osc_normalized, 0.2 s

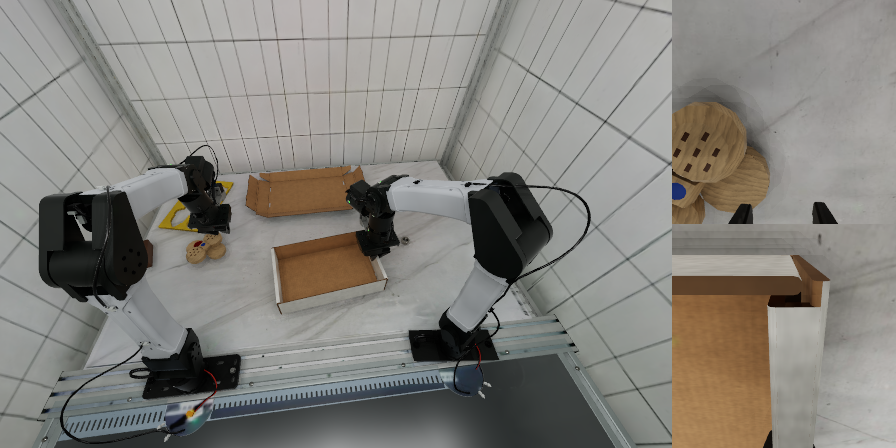R 241 -154 58, 1 0 -100, 13 -99 0, 8. L 361 280 87, 21 -4 -98, -2 -100 3, 29. Camera -164 -1 675, 66 -7 -75, -11 -99 0

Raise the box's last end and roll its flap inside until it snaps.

[-0.071, 0.011, -0.003, -0.005, 0.005, -0.028, 1.00, 0.071, 0.085, -0.002, -0.002, -0.027, -0.024, 0.36]
